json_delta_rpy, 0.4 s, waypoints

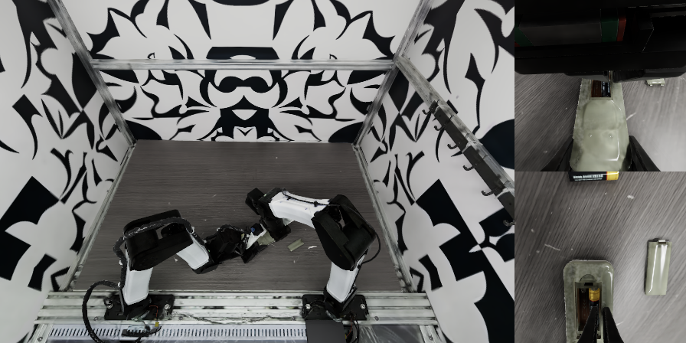R 243 -142 36, 10 -24 -97, -86 -50 3, 4. L 217 -74 12, 43 -77 -48, -88 -48 0, 50. Camera -135 -49 871, 62 -1 -78, 0 -100 1

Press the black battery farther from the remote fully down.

{"right": {"position": {"x": 0.1, "y": -0.2, "z": 9.6}, "rotation": {"roll": 0.2, "pitch": 0.2, "yaw": -0.1}, "grip": 0.00}, "left": {"position": {"x": -0.2, "y": 0.0, "z": 0.0}, "rotation": {"roll": 0.0, "pitch": 0.0, "yaw": 0.1}, "grip": 0.41}}
